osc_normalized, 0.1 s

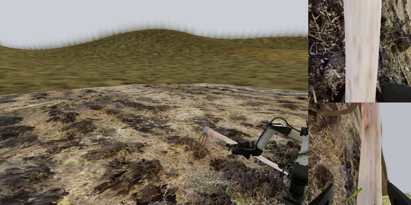R 506 -45 196, 82 -57 -8, -11 -28 95, 79. L 104 -104 85, 50 -64 -59, -13 -73 68, 32. Camera -155 1408 876, 75 -62 -20, -64 -77 0

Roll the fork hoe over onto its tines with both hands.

[-0.001, 0.003, 0.005, 0.000, 0.000, 0.000, -0.74, -0.004, 0.001, -0.001, -0.009, 0.024, -0.001, -0.09]
